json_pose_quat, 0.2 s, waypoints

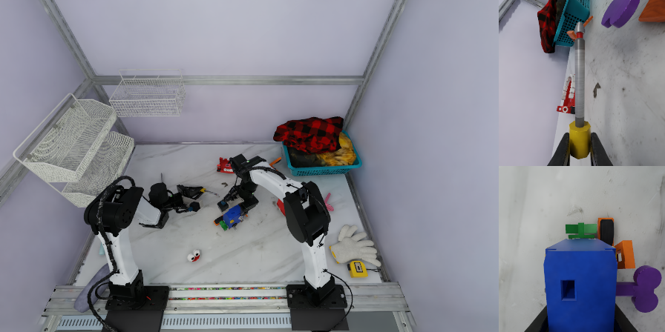R 296 -34 93, -19 30 -94, 81 59 3, 47. L 400 137 67, 58 -78 -23, -46 -8 -88, 18. Camera -105 -70 883, 62 -1 -79, -1 -100 1
{"right": {"position": [0.296, -0.034, 0.093], "rotation": [0.153, -0.442, -0.879, -0.093], "gripper": 0.047}, "left": {"position": [0.400, 0.137, 0.067], "rotation": [0.063, -0.399, 0.675, -0.618], "gripper": 0.018}}

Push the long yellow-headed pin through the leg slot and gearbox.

{"right": {"rotation": [0.152, -0.442, -0.879, -0.093], "gripper": 0.000}, "left": {"position": [0.400, 0.125, 0.087], "rotation": [0.102, -0.247, 0.713, -0.648], "gripper": 0.000}}
